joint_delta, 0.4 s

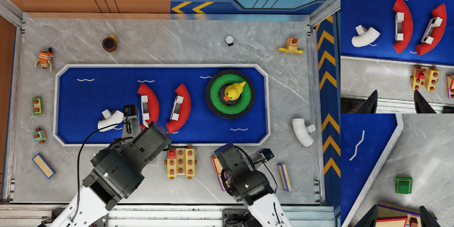R joints 29 78 48 -59 14 87, 207 -240 69, 15 -21 -97, -85 -52 -1, 57. L joints -45 106 113 -90 -10 -50, 278 74 227, 21 2 -98, 11 -99 0, 53. Camera 301 -10 860, 10 -1 -100, 1 -100 1

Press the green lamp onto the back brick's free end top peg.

R497498504502498502499 L500500501500500500501
